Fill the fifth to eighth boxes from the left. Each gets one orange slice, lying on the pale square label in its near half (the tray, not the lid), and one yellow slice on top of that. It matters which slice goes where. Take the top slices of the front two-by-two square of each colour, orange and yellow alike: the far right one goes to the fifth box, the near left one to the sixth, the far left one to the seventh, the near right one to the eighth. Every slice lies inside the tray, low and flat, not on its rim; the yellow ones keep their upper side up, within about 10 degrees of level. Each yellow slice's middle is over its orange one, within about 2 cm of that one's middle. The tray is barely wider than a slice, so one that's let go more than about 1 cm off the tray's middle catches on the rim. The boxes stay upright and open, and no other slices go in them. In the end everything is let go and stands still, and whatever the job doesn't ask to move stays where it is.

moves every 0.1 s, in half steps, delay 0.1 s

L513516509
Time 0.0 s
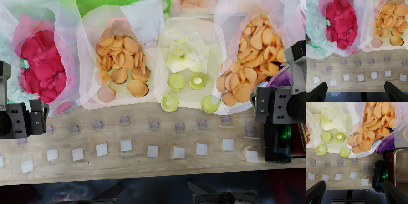C575 R566618285500588548600498502092 L428619278497588547600501504092

L525532518
R492516505 L540548529498504500487
R481530511 L544548537502508502487
R481534513 L534534536506506504493
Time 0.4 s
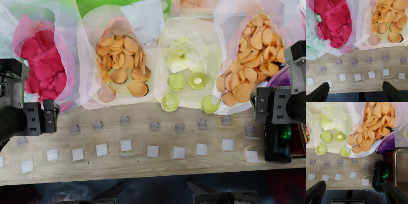C575 R566618285500588548600498502092 L432625279500590543600499501086

R473534516502502500485 L533538540506508504484
R472534522504506498485 L537540545506508504484
R466542524504506498492 L545552547502510504492
R479526519504508500500 L530536538502506504500
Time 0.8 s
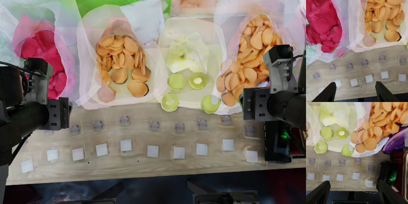C575 R560628287499590543600499505078 L440634284503591542600500494064

R478530523504510500482 L527538540502506504484
R474538528504510500482 L531540542502506504484
R462562530498508500490 L543554545500510504492
R472546526498508500500 L534544538500508502500
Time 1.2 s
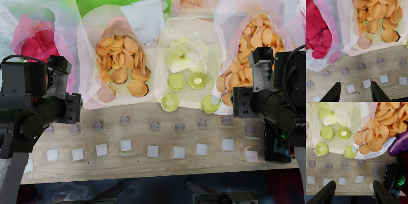C575 R556634289499591542600499503060 L445640288504591540599500489049

R474548530498510500481 L532544538500508502485
R472554534498510500482 L535544540502508502484
R462570534496508500490 L547556543500512504491
R472554526496508500500 L536546534500508504500
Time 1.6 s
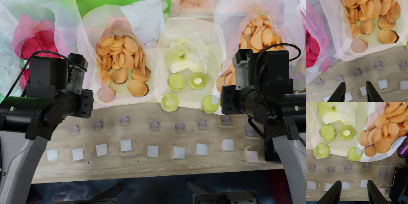C575 R551643292500592539600499502042 L451648293506592538599500483034

R472554528498510500482 L534546536500508504484
R472554532500510500482 L533548540500510502484
R462572534496508500490 L543562543498512502492
R472558526496508500500 L534550532498510502500
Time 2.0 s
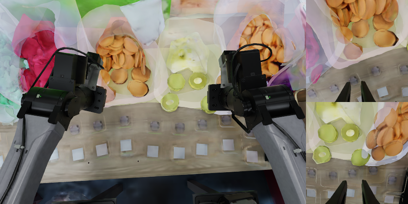C575 R545654296500594535600500500025 L458658298508594534597500476018

R476558527496508500484 L534552530498512502488
R478560527498508500484 L534554532500512502488
R474578528494508500492 L540570537498516502495
R481564521494506498500 L532558526498514502500
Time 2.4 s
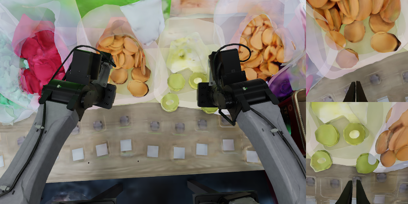C575 R541664299500595531600500499008 L462667303509595531596500472003

R485564521494506498500 L528560526498516502500
R488566523496506500500 L528564528498518502500
R488580523494506500500 L532576530496520502500
R491574517492506499500 L530570524496520500500
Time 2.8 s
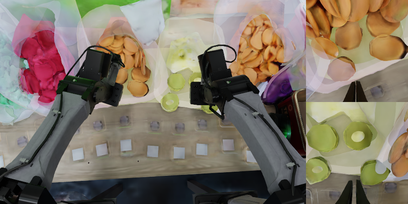C575 R538674303501596527600500497007 L465677306509595528595501468003

R491564515496504500500 L527558520498518498500
R493552516498504500500 L525546520500516496500
R495550512 L523546516500514498500
R495548508 L521546509498514498500
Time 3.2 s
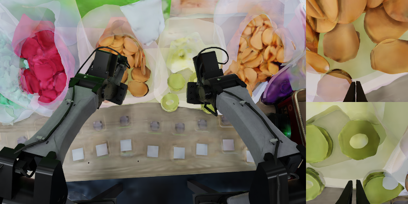C575 R537684305502597525600500495007 L467685310509596527593501463003

R498542504 L520540507496512498500
R498534502496502500500 L520534505496512498500
R498530502 L520530503496512496500
R498530500494504500500 L520526505498510496500
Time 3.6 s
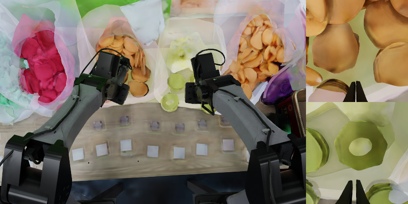C575 R537689307502597525600499495007 L467691311509596525592501461003

R500530500 L520524505498510496500
R500528498 L518526505498510498500
R500522500 L518526503498510498500
R500520498 L518526503498510498500
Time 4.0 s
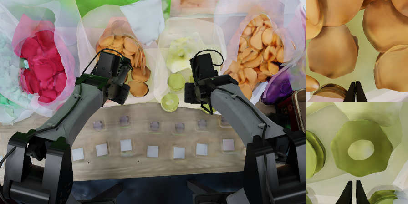C575 R537691307502597524600499495007 L468692312510596526591501460003

R500520498 L516526499496508498500
R500520498 L516526497494508498500
R500520498 L516526495494508498500
R500520498 L516526495494508498500
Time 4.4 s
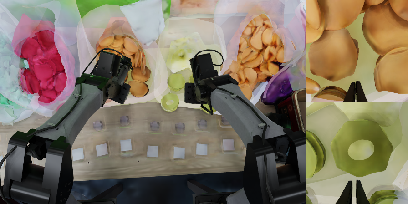C575 R537691307502597524600499495007 L468692313510596527591502459003

R500520498 L516526495494508498500
R500520498 L516526495494508498500
R498520498 L516526495494508498500
R500488498 L516488495494508498500
R500454498 L516450495494508498500
R504416496 L520412495494508498500
R509380493 L524380496496508498500
R532392468490502499540 L549396489507508490540
R552422445484500499540 L567420480517506487540
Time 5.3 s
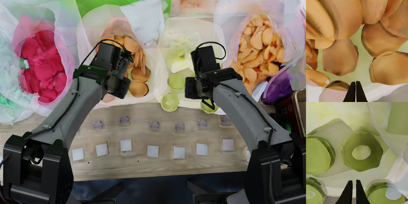C575 R537682310501597526600500494016 L470683315510596527591502458012

R567460428476500498537 L576448477519506483540
R548482439476498498517 L557472484515502487530
R525504448482496501509 L540492501511500489520
R511518455486494503500 L529502510509498491506
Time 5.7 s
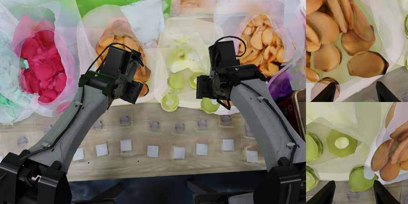C575 R546675306504598521600498491062 L478678311515594532589501455069

R509524456488494503500 L528508508509500493500
R508518468494496504500 L528512504506500494500
R509510481 L526514504504500494500
R507506488 L524514506
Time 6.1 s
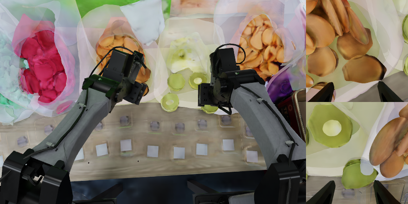C575 R548680300504599514600497493062 L480679312517592534590500456071

R505502492 L520516505
R502500494504498504500 L520522501
R502500494 L518528499
R502498494 L516526499
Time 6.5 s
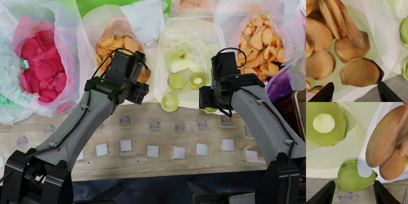C575 R549683299504599514600497493062 L482680313518591536590500456071

R500496494 L514522501
R498492496 L510516501
R498488496 L510514501
R498488494 L510512499
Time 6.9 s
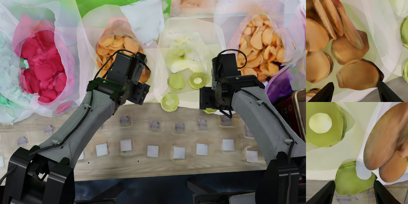C575 R549684299504599515600497493062 L483682313518591536590500456071

R498488494 L510512499
R498488494 L508514497
R498488494 L508514497
R498488494 L508514499
R498488494 L510512499
R498490494 L510512499
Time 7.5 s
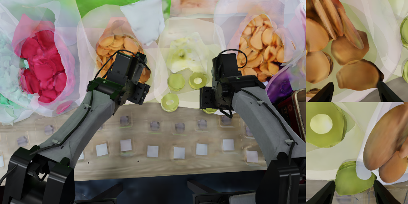C575 R549684299503599515600498493062 L483682313518591537590499456071

R499494492 L510512499
R499500492 L510512499
R499502492 L508512499
R500502494 L506510498
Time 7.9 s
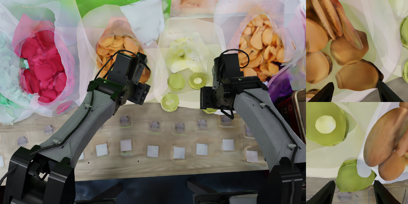C575 R549683299502599517600499494062 L483682313518591536590499456071

R500502494 L504506500
R500502494
R500502494
R500502494
R500502494
R500502496
hold
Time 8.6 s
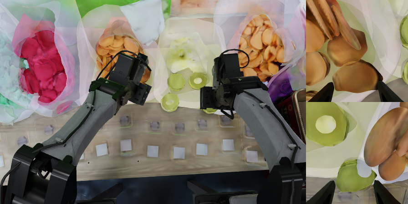C575 R549683299502599517600499494062 L484683313518592536590499456071

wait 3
L502504502
L502510504
L504514504
L504514506
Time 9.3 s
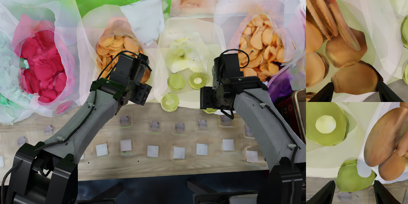C575 R549683299502599517600499494062 L484684313518592535590499456071

L504512506
L504514506
L506514506
L506514506
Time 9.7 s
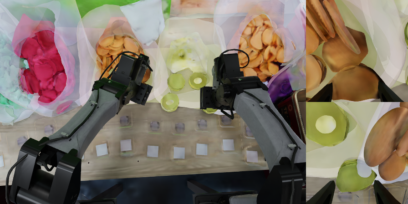C575 R549683299502599517600499494062 L485686313518592535590499456071

L504510504
L502504502
hold
hold
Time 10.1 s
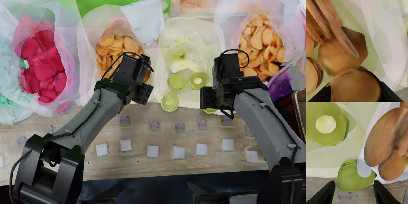C575 R549683299502599517600499494062 L486688314519592535590499456071

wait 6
R500506500
R500510502 L500496500
R500514502
R500518504
R500522504
R499524508498500500500
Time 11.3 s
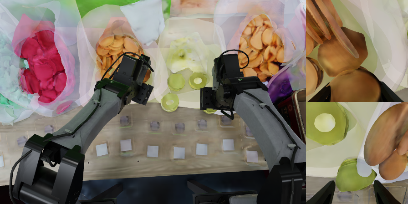C575 R549683298502599516600499494062 L486688314519592535590499456071

R499526508
R499526510
R499518512
R499514514
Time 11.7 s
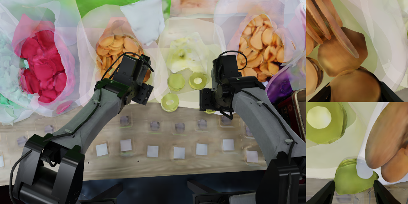C575 R549685298502599513600498494062 L486688314519592535590499456071

R499512514
R499512514
R499512514
R499512514
R499512514
R499510512
R499506510
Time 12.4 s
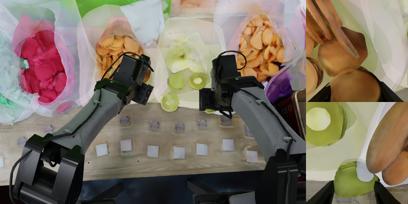C575 R549686298502599513600498494062 L486688314519592535590499456071

R500502506
hold
hold
hold
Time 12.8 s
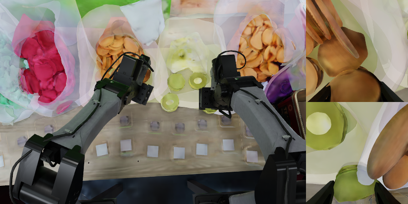C575 R549687299502599514600499494062 L486688314519592535590499456071

hold
L500496500500500502494
L500496500500500502494
L500494500500500500491
L498494502500500500494
L498494502
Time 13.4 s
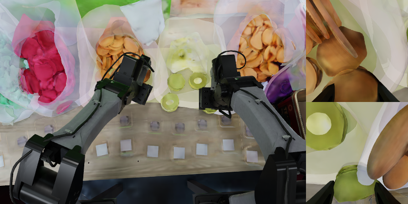C575 R549687299502599515600499494062 L486689314519592535590499456064

L498494502
L498494502
L498494502
L498494502
L498494504
L498494504
L500494504
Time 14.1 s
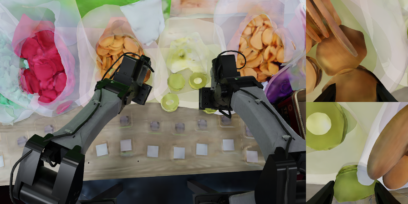C575 R549687299502599515600499494062 L486689313518592534590499456061

L500492506
L500492506
L500492506
L500492506
L500492506
L500492506
L500492506
L500492506
L500492506
L500492506
L500494506
L500496504
hold
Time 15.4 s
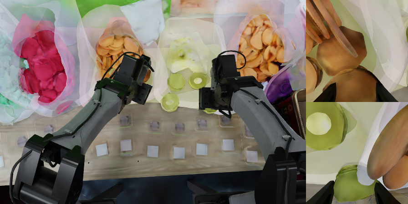C575 R549687299502599515600499494062 L486688314518592535590499456061

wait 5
L500496502
L500494502
L500494500
hold
hold
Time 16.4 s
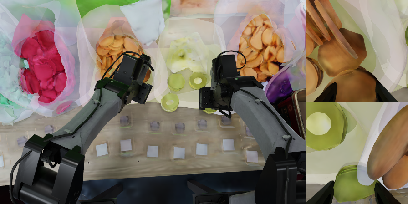C575 R549687299502599515600499494062 L486688314519592535590499456061

hold
L500498498500500500485
L500498498500500500485
L500500498500500500492
hold
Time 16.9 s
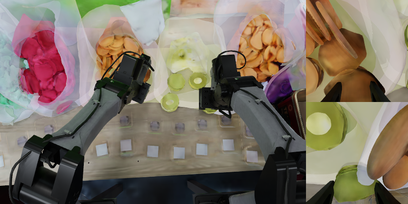C575 R549687299502599515600499494062 L486687314519592535590499456046

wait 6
L498480498
L498460498
L511438481500506500500
L526424466500512500500
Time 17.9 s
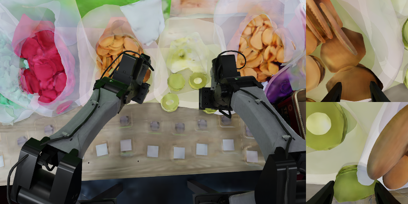C575 R549687299502599515600499494062 L486685314519592535590499456046

L538444440498514502500
L551468423496518502500
L552492417496516504500
L544516411492514503500
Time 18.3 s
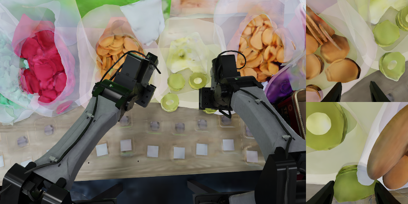C575 R549687299502599515600499494062 L492673307523590537586499449046

L538524410492512505500
L535524418494510506500
L537518420496510506500
L539516422498510504500
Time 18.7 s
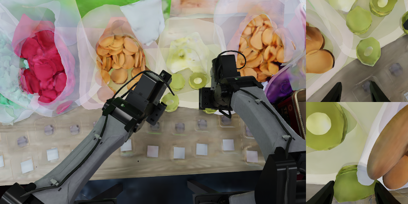C575 R549687299502599515600499494062 L500673293526591532581498441046

L537516424498508504500
L537518424498508504500
L539516426498508504500
L537516428498508504500
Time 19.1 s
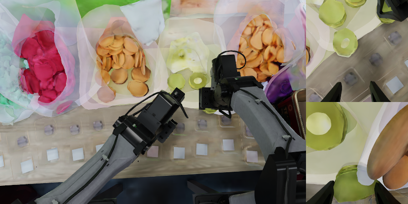C575 R549687299502599515600499494062 L508673281528591530576498435046

L537518428500508504500
L535522426500506504500
L533524430500506504500
L528522446500504504500
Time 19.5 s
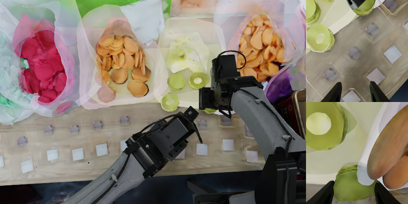C575 R549687299502599515600499494062 L515674269530592527570498429046

L518530463
L512538477502500502500
L509546481
L511542487
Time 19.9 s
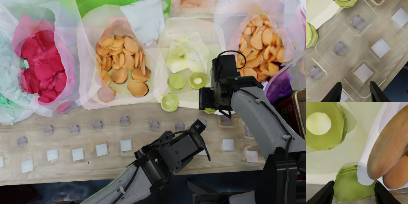C575 R549687299502599515600499494062 L518676261530592524568497427046

L515538491504500500500
L514536495
L512538495
L511542493502500504500
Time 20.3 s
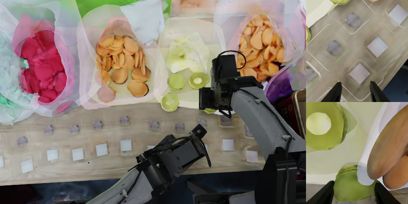C575 R549687299502599515600499494062 L520678259531592525567497426046

L507546492
L505548492500502506500
L502546496500500506500
L502542498500500506500
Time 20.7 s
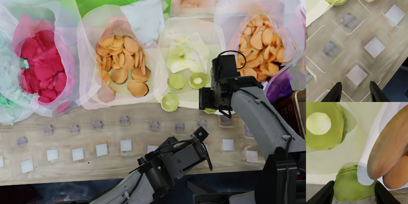C575 R549687299502599515600499494062 L521679258533591525566497425046

L502540498500500506500
L500538498500500506500
L500540496500500506500
L500540496499500508500
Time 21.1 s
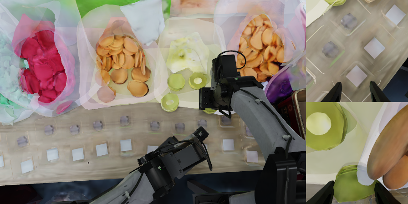C575 R549687299502599515600499494062 L522679258533591525566497425046

L500538496499500508500
L500538498499500508500
L498536498499498508500
L498536498499498508500
L498536500500498506500
L498536500500500506500
L498536500499500508500
L498536500499500508500
L498536498499500508500
L498536500499500508500
L498536500499500508500
L498536498499500508500
L498536500499500508500
L498536500499500508500
L498536498499500508500
L498536498499500508500
L498536500499498508500
L498536500499500508500
L498536500499500508500
L498516500499500508500
L496496502499500508500
L482484523499494508500
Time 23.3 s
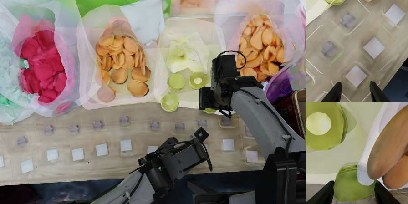C575 R549687299502599515600499494062 L522680258533591525566497425046

L469472546500490506500
L469478546502490504500
L460486554502490504500
L460494556500494504500
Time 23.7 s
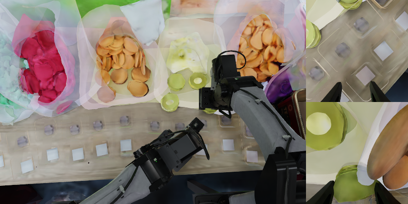C575 R549687299502599515600499494062 L518676264530591527571498430046

L462496560500494504500
L460498568500492502493
L462502566498494502493
L466508560496496502500
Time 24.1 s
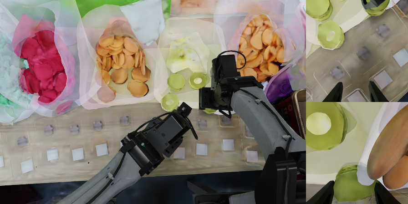C575 R549687299502599515600499494062 L510674275527591532577500436041

L464512562496496504500
L464520562494496504500
L466528558492498505500
L464532562492496505495
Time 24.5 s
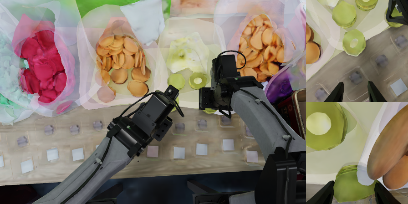C575 R549687299502599515600499494062 L504671284526590535581500441040

L464530564492496503495
L468528560492496503500
L466530562492496503500
L466534564492496501500
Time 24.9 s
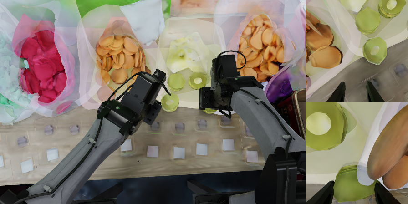C575 R549687299502599515600499494062 L495671297522590537585501448035

L464538564490496501500
L471538550490496501500
L484548537492500501500
L492556524492502501500
